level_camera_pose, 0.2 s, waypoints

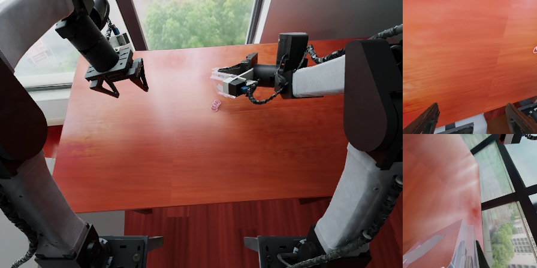R 54 490 401, -89 30 33, -8 -83 55, 11. L -180 448 317, 28 95 -13, 96 -28 2, 80. Camera 559, -1 91 40, 100 1 0
R514623350411530533492417555011 L455612329528595487596472502080

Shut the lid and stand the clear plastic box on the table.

R514622351410530533493417556007 L455612329528595487596472503080
